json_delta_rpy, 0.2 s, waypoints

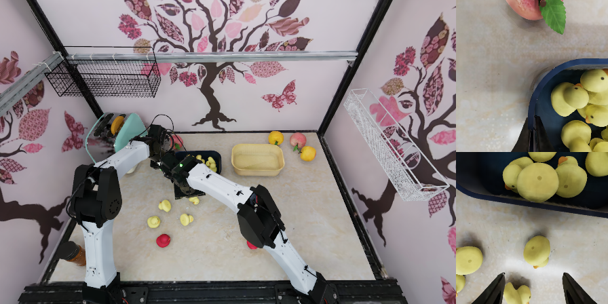R 337 87 83, 27 7 -96, 18 -98 -3, 64. L 501 205 51, 34 -10 -93, 2 -99 12, 6. Camera -64 -53 796, 65 -1 -76, -2 -100 0

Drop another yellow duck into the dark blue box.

{"right": {"position": {"x": -8.9, "y": -6.2, "z": -5.9}, "rotation": {"roll": -1.9, "pitch": 1.1, "yaw": -2.5}}, "left": {"rotation": {"roll": 0.1, "pitch": 0.1, "yaw": 0.0}, "grip": 0.00}}
